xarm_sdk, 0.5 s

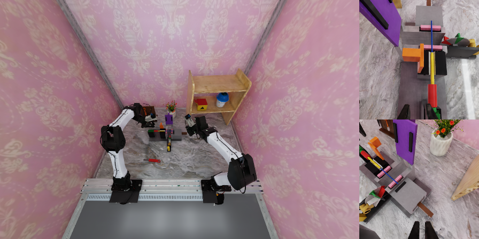R 362 -113 201, 58 51 -64, 66 -75 -1, 8. L 419 166 144, 3 -67 -74, -100 -6 2, 19. Camera -111 -54 898, 62 0 -79, 0 -100 0
right.set_servo_cartesian([361.6, -113.3, 200.7, -179.4, -50.1, 40.6])
right.set_gripper_position(70)
left.set_servo_cartesian([418.7, 165.8, 143.8, 178.3, -42.1, -85.2])
left.set_gripper_position(173)

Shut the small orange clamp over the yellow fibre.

right.set_servo_cartesian([361.7, -113.4, 200.7, -179.4, -50.1, 40.6])
right.set_gripper_position(63)
left.set_servo_cartesian([456.6, 130.7, 150.2, 179.2, -31.6, -79.0])
left.set_gripper_position(84)
